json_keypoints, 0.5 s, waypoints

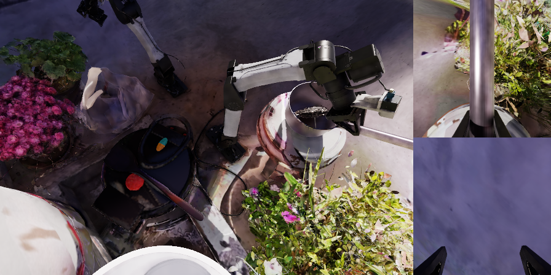R 134 -747 132, 12 -46 -88, -54 71 -45, 86. L -186 546 397, -14 76 -63, 98 19 1, 25. Camera 332 528 943, -28 -35 -89, -79 61 0
{"right": {"points": [118.9, -691.7, 237.7, 162.4, -784.4, 155.7, 105.3, -708.9, 108.4]}, "left": {"points": [-169.3, 454.1, 472.9, -164.4, 549.9, 397.4, -208.3, 541.4, 397.0]}}

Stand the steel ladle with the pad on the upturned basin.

{"right": {"points": [118.7, -691.7, 237.8, 162.2, -784.0, 155.8, 105.5, -709.3, 108.7]}, "left": {"points": [-182.1, 464.3, 443.0, -184.6, 560.0, 369.9, -204.4, 557.2, 369.7]}}
